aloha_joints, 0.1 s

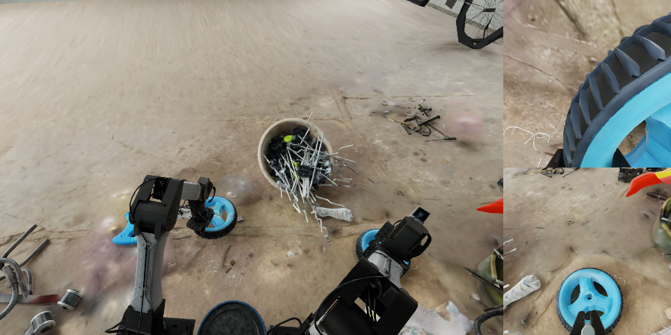R joints -45 83 37 16 0 0, 292 -506 325, 62 -62 -49, -71 -71 0, 6. L joints -7 133 79 -41 0 -78, 372 165 105, -8 1 -100, 94 -34 -7, 37. Camera -81 -60 1009, 67 4 -75, 6 -100 0
[-0.128, 2.320, 1.382, -0.710, 0.008, -1.358, 0.40, -0.787, 1.447, 0.651, 0.280, 0.001, -0.008, 0.07]

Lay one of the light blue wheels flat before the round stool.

[-0.163, 2.220, 1.318, -0.681, 0.007, -1.351, 0.00, -0.716, 1.344, 0.780, -0.054, 0.008, -0.042, 0.00]
